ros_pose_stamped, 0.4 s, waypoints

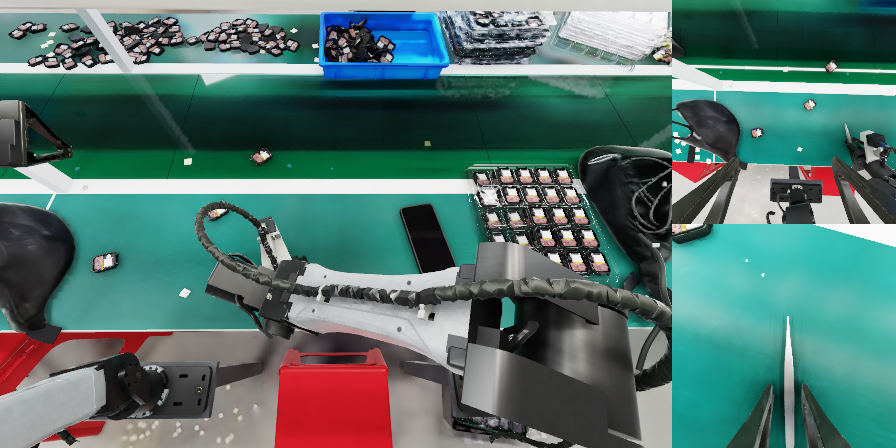R 209 99 17, 49 16 -85, 32 -95 1, 29. L 268 362 309, 43 3 -90, 4 -100 -1, 93. Camera 57 -2 562, 42 -1 -91, 0 -100 1
right_pose: {position: {x: 0.2088, y: 0.0989, z: 0.0168}, orientation: {x: -0.950, y: -0.157, z: -0.267, w: 0.040}}
right_gripper: {position: 0.0290}
left_pose: {position: {x: 0.2684, y: 0.3622, z: 0.3091}, orientation: {x: -0.975, y: -0.017, z: -0.220, w: 0.010}}
left_gripper: {position: 0.0932}

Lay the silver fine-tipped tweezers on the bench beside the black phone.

right_pose: {position: {x: 0.2101, y: 0.0983, z: 0.0143}, orientation: {x: -0.951, y: -0.157, z: -0.264, w: 0.038}}
right_gripper: {position: 0.0280}
left_pose: {position: {x: 0.2683, y: 0.3622, z: 0.3091}, orientation: {x: -0.975, y: -0.017, z: -0.220, w: 0.009}}
